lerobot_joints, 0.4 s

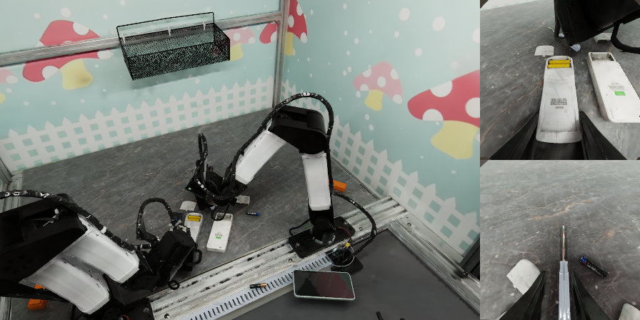R joints 57 103 46 1 37 44, 292 -43 27, 75 4 -66, 3 -100 -2, 35. L joints -80 76 7 25 -36 -29, 140 77 13, 68 -47 -56, -57 -82 -1, 52. Camera -416 156 759, 71 -33 -63, -43 -90 -1
{"right_j1.pos": 56.8, "right_j2.pos": 103.1, "right_j3.pos": 46.3, "right_j4.pos": 0.8, "right_j5.pos": 37.2, "right_j6.pos": 44.3, "right_grip.pos": 37, "left_j1.pos": -80.4, "left_j2.pos": 75.8, "left_j3.pos": 6.7, "left_j4.pos": 25.2, "left_j5.pos": -35.9, "left_j6.pos": -29.0, "left_grip.pos": 56}

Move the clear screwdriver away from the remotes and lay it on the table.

{"right_j1.pos": 56.7, "right_j2.pos": 105.2, "right_j3.pos": 45.1, "right_j4.pos": 1.6, "right_j5.pos": 36.9, "right_j6.pos": 44.4, "right_grip.pos": 36, "left_j1.pos": -80.4, "left_j2.pos": 75.8, "left_j3.pos": 6.7, "left_j4.pos": 25.2, "left_j5.pos": -35.9, "left_j6.pos": -29.0, "left_grip.pos": 13}
